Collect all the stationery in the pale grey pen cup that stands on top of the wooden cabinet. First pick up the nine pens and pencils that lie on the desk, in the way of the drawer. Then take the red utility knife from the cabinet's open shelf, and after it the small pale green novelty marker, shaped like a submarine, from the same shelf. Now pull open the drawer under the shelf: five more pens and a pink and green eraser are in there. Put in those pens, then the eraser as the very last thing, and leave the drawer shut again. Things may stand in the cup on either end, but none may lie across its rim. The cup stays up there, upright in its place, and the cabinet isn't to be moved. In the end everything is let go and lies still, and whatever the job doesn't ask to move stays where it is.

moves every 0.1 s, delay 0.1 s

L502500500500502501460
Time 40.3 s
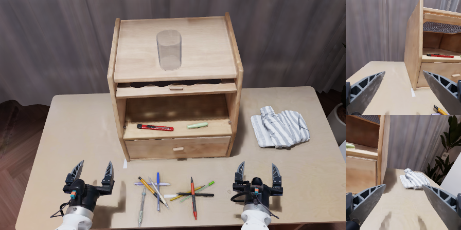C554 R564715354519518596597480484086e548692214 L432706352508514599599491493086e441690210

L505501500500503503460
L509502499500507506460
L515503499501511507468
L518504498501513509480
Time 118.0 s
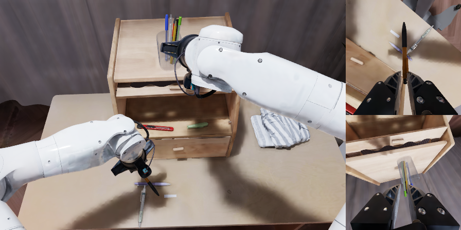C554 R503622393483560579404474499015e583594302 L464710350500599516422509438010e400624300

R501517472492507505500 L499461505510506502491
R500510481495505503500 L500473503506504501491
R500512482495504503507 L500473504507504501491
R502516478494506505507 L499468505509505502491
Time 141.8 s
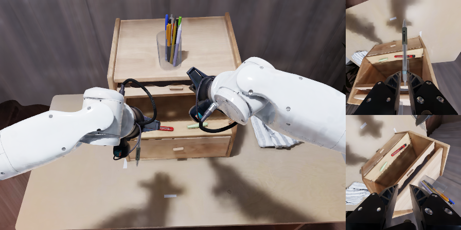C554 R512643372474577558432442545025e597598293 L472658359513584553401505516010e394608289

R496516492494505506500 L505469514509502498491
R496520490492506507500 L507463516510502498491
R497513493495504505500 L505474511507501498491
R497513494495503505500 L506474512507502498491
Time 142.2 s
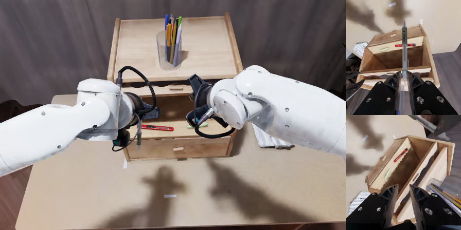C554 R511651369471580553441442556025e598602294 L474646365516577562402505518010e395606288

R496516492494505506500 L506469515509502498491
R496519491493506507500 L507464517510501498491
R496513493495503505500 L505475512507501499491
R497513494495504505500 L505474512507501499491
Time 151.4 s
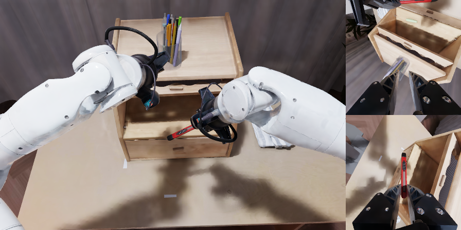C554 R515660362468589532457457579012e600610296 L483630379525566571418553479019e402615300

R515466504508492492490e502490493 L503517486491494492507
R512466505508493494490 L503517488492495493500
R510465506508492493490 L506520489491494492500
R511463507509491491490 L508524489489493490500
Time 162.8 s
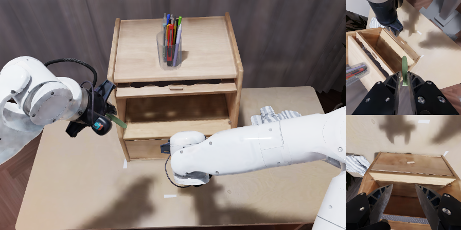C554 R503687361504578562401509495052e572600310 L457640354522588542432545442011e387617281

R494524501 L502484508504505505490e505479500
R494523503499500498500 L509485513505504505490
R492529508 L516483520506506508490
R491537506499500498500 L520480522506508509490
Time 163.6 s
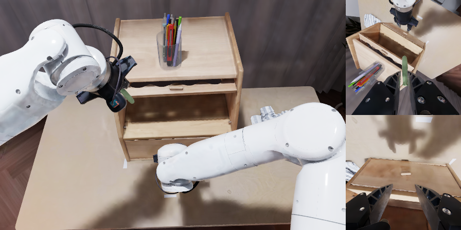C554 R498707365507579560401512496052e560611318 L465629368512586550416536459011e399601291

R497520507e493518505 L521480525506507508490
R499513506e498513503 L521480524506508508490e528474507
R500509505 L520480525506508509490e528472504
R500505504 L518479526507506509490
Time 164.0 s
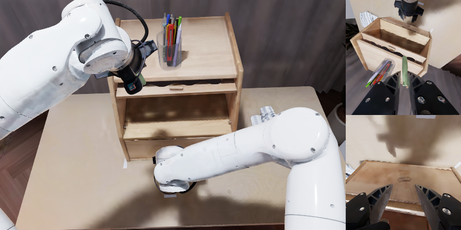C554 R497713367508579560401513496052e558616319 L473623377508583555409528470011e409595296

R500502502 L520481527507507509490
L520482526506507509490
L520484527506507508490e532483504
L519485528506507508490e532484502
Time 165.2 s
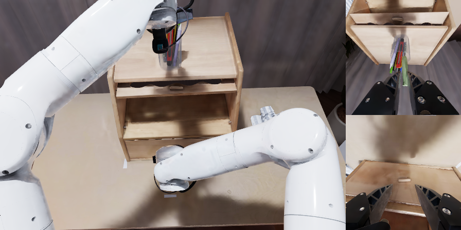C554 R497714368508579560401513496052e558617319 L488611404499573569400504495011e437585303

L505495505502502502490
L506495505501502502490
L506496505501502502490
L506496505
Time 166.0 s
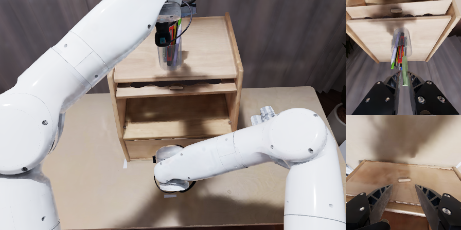C554 R497714368508579560401513496052e558617319 L490609407498571570400501497011e441585304

L503498499
L503498499
L502498499
L502499499
L501499499
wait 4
R500505503 L501510499501501503490
R500509506 L501520499501501505490
R501513508 L501530499499500505490
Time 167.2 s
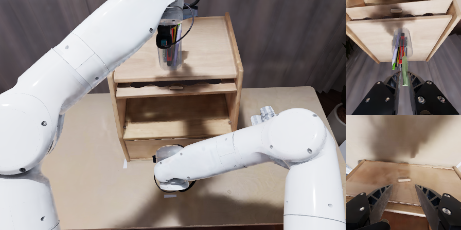C554 R497715369508579560401513496052e557618320 L491612407497570572400497499011e440586304

R501514508 L500533500499500504490
R501512507 L499529500500500503490
R500510505 L499523500499500503490
R500507504 L500519502497500503490
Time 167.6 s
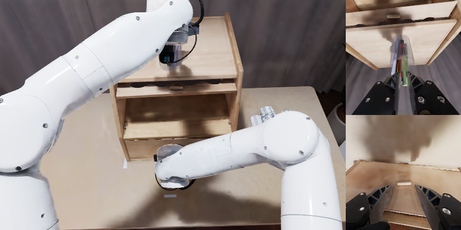C554 R497719372508579560401513496052e556621320 L491621407495570571400494499011e439587305

R501506503 L500516503496500502490
R501505502 L499513503495499502490
R500505502 L499511503496499502490
R500504502 L499510503497500501490
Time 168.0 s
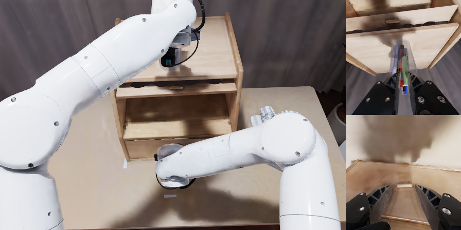C554 R498721373508579560401513496052e555622320 L492627408493574567400491499011e442589307

R500504501 L498509502497500501490
R500504501 L500507504495499502490
R500505502 L501507505493499503490
R500504502 L499505505495499503490
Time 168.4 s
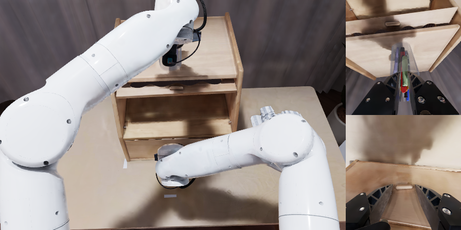C554 R498723374508579560401513496052e555623321 L492630409491578562401488501011e446591309

R500502501500500499469 L497503504498499501514
R500500501500500499469 L498502502499499500509
R500500501500500500482 L498502501499499500506
R501500501501500500483 L499502500
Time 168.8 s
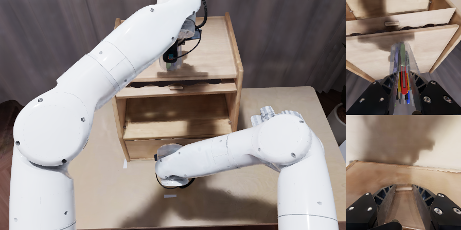C554 R497723374508580560401513496040e554624321 L492630410490579560401488500020e450592310

R501500501501500500482 L499502500
L499502500
hold
hold
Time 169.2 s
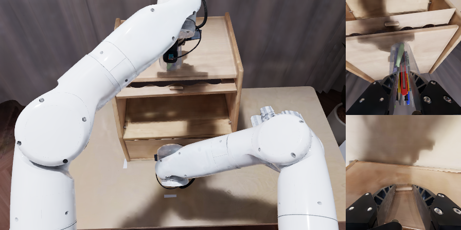C554 R497723374508579560401513496040e554624321 L492630410490580560401488500020e450592310

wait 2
R501500499 L500497499
R501500497 L500494498
R501500490499500500490 L499487492
R501500484 L498481486502501500500
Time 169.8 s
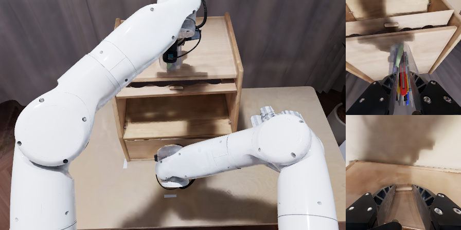C554 R498723373508579561401513496040e555623321 L491629408489580559401487499020e448591308

R501500476497501500490 L492480479503501499500
R501500471496501500490 L488482472503501498500
R501500478 L491488479
R501500478498500500490 L488494481502502499500e474486484
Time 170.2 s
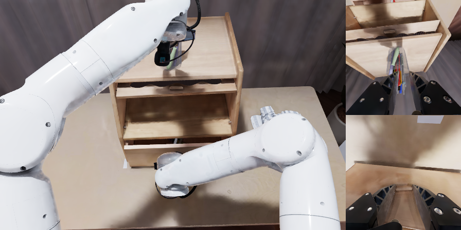C554 R498723365508581558401513496040e556623320 L487623400491578562401489499020e439586304

R501500473497500500490 L479498478502502498500e464488480
R501500473497500500490 L475497479503501499500
R501501474497500500490 L476502482503501499500
R501501472497500500490 L473505484503502499500
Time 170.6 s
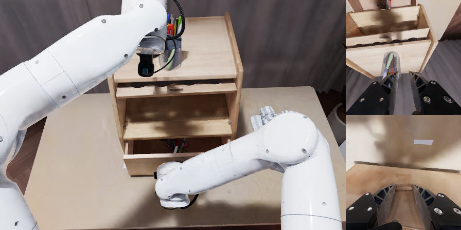C554 R498723356509583556401513496040e556622320 L479622392493577564400491500020e426583297

R501501470497500500490 L469505485503501498500
R501501470496500500490 L470506485503501498500
R501501471496500499490 L470506485503502498500
R501501470497500499490 L470507485502502498500
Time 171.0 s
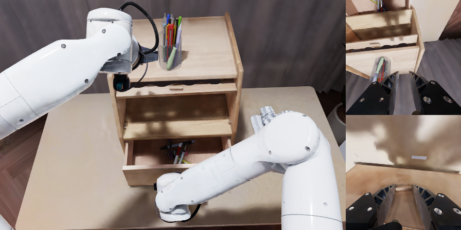C554 R499723344509585552401513496040e557621320 L464625386496574568400494501020e410586289

R501501480 L483503491
R501501480497500500490 L483503491502501499500
R501501475497500500490 L475504488503501499500
R501501469496500500490 L468506486503501498500
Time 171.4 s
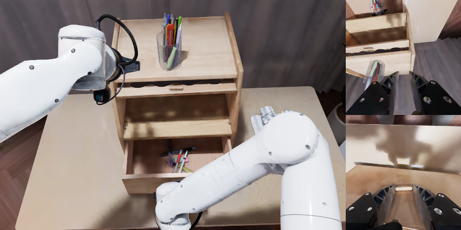C554 R499723336509586550401513496040e556621320 L454628381498572569400496502020e399592283

R501501480 L484503491e481518489
R501501480497500499490e491493500 L483504491e482519489
R501501475e487492500 L476505488502501499500
R501501472497500499490 L470506487503500498500
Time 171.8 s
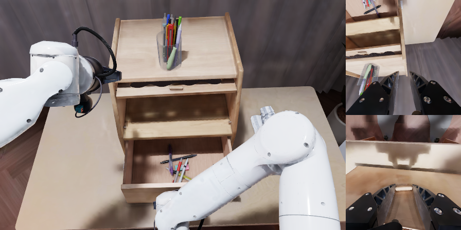C554 R499723330510587548401513496040e554621320 L446629378500570571400497503020e391598277

R501501480 L484503491
R501501482 L487502493502501499500
R501501482498499500490e491494500 L486501493
R501501482e490493499 L485502493501501499500
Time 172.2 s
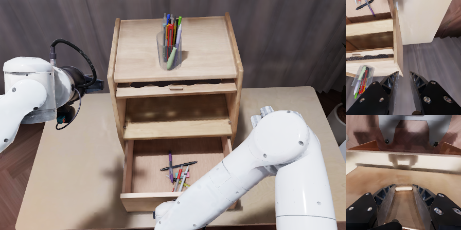C554 R500723323510588546401513496040e551620320 L437631374501569573400498503020e385606270

R501501486498499500490 L489501495
R501501488 L491501496502500499500
R501501489 L494500497
R501501489 L495500497
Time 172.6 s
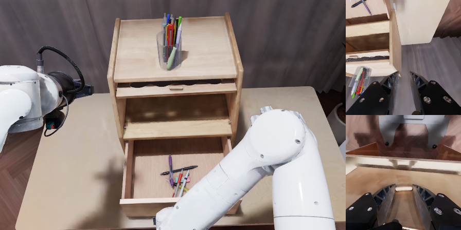C554 R500723319510589545401513496040e549618320 L432633372502567574400499503020e382610265

R501501488498500499490e492495499 L495499497
R501501488e492495499 L495499497
R501501490 L494500497501501499500
R501501492 L497499498
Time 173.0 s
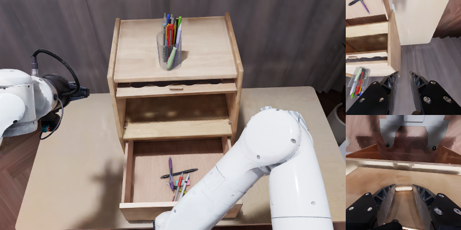C554 R500723316510589544401513496040e547617320 L430633370503567574400500504020e381612264

R501501494498499500514
R501501495498499500511 L501498500
R501501497499500500508 L501498500
R500501498 L501498500
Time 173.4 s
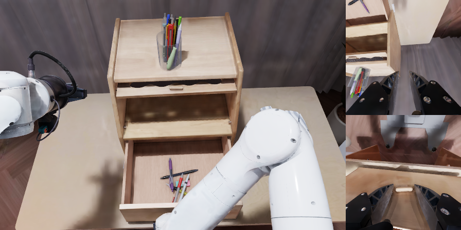C554 R500724315510590543401513495049e547617320 L429633370503567574400500504020e381613263

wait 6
R500494498
R500488496
R500474497498500501494
R500463497495501502494
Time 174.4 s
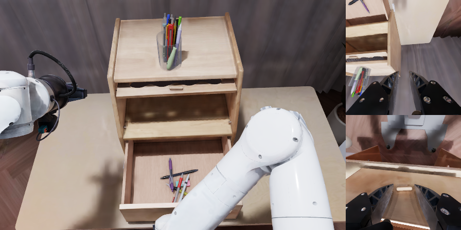C554 R500720313510590542401514495048e549615319 L430633370503567574400500504020e381613263

R499458507493501504500
R499457514491501504500e542470485
R500468526491502504500e538477485
R499479538493502505500
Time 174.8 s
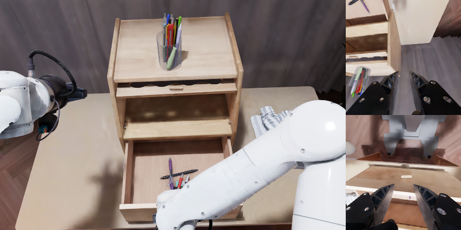C554 R500704315507596528401510493044e563606316 L430633370503567574400500504020e381613263

R502488531494503504500
R502494531495503503500
R501498535494502503500
R502500538494502503500
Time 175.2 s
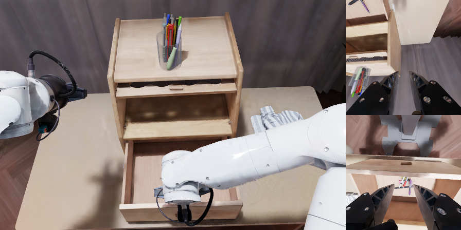C554 R501701326504598519400505493044e571605313 L430633370503567574400500504020e381613263

R503501526496502502500
R503501521496502501500
R502501519496501501500
R502500520497502501500
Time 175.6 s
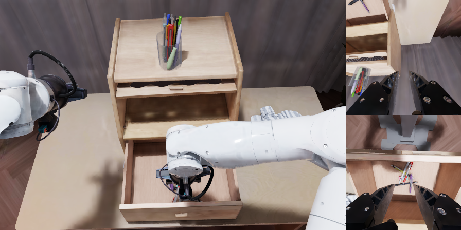C554 R501701336502599512400503494044e573608313 L430633370503567574400500504020e381613263

R502500516497501501500
R501500514498501501500
R500500510
R500500508498500501500
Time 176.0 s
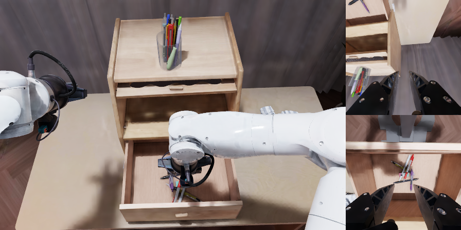C554 R502702342501600508400502495044e573609314 L430633370503567574400500504020e381613263

R500500508
R500500510499501501500
R500500509
R500500506499501501500
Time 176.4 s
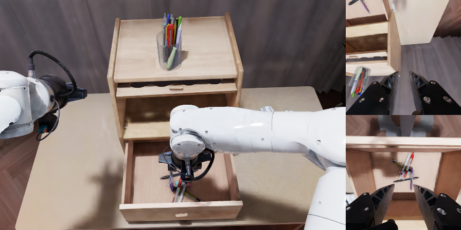C554 R502702345501600506400501495044e573610314 L430633370503567574400500504020e381613263

R499500503
hold
hold
hold
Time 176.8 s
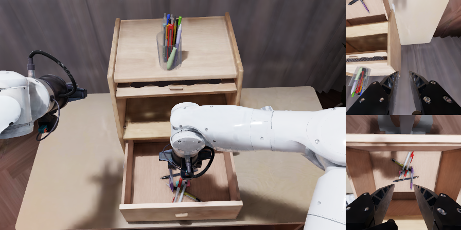C554 R502702346500600505400500496044e572610314 L430633370503567574400500504020e381613263

R499500501499501500471
R499501501497503500471
R499503503495506501484
R498505504493509501500
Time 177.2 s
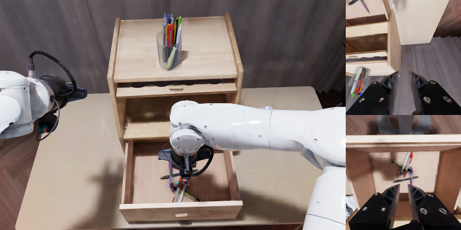C554 R501702346499600501400499500016e571611315 L430633370503567574400500504020e381613263

R497507505491511501500
R496507505490513501500
R497511505490513501500
R497514506491512501500
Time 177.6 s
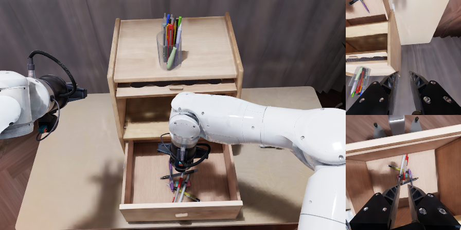C554 R500705347497599489401499515016e568615317 L430633370503567574400500504020e381613263

R498525504493508501500
R499530503496505500500e489513505
R501524500497503499500e491508503
R501518500
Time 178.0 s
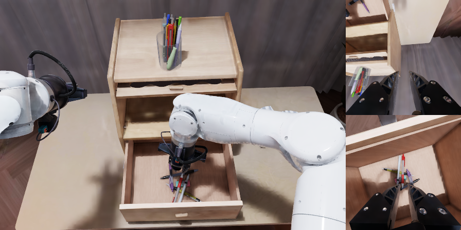C554 R499714348495598481403500525016e565620319 L430633370503567574400500504020e381613263

R501517500
R501517499
R501514500
R501511500
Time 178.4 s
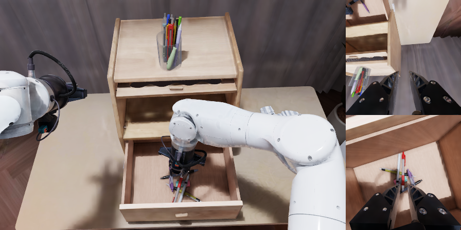C554 R499720348495598480403500526016e563623319 L430633370503567574400500504020e381613263

R501508501
R501508501
R501508500
R501508500
